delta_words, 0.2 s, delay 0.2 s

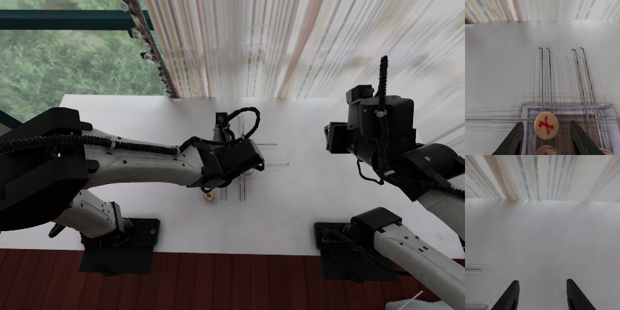R 264 478 283, -2 70 71, 100 1 2, 48. L -34 568 287, 0 66 75, 100 0 0, 47. Camera 614, -1 91 41, 100 1 0

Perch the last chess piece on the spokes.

R open 1 L left 2 up 38 near 6 tipnear 2 open 1
